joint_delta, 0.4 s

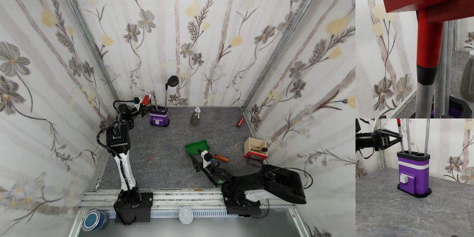R joints 70 77 10 71 36 -1, 204 -39 191, 83 55 3, 56 -83 0, 54. L joints 12 131 86 56 70 -5, 556 260 226, 51 -86 5, -85 -51 -13, 41. Camera -112 73 897, 63 -2 -78, -1 -100 1

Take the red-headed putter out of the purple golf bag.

R500500500500500500501 L500504495499500495499
